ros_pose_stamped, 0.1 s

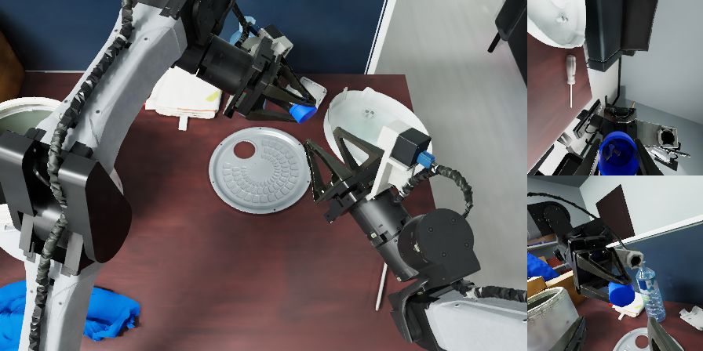R 336 -83 235, 81 55 22, 59 -74 -32, 55. L 388 -52 242, -25 -88 -41, 2 -42 91, 31. Camera -5 2 700, 53 -1 -85, 0 -100 1
right_pose: {position: {x: 0.3358, y: -0.0832, z: 0.2350}, orientation: {x: -0.619, y: -0.081, z: -0.698, w: 0.351}}
right_gripper: {position: 0.0548}
left_pose: {position: {x: 0.3876, y: -0.0520, z: 0.2422}, orientation: {x: 0.837, y: -0.060, z: -0.112, w: 0.533}}
left_gripper: {position: 0.0307}

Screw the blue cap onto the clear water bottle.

right_gripper: {position: 0.0539}
left_pose: {position: {x: 0.3874, y: -0.0520, z: 0.2468}, orientation: {x: 0.835, y: -0.064, z: -0.104, w: 0.536}}
left_gripper: {position: 0.0198}
